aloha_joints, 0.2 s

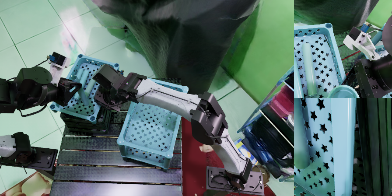R joints 68 128 115 -44 -7 80, 200 133 139, 10 56 -82, -15 -81 -57, 13. L joints -62 53 63 -49 -21 -31, 183 186 288, 66 -47 -59, -44 -88 20, 21. Camera -216 -87 984, 48 5 -88, 11 -99 0
[-1.074, 0.932, 1.098, -0.854, -0.361, -0.545, 0.22, 1.178, 2.226, 2.016, -0.763, -0.117, 1.394, 0.13]

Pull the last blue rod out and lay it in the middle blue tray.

[-0.878, 1.128, 1.256, -1.033, -0.188, -0.503, 0.18, 1.178, 2.226, 2.028, -0.775, -0.117, 1.394, 0.09]
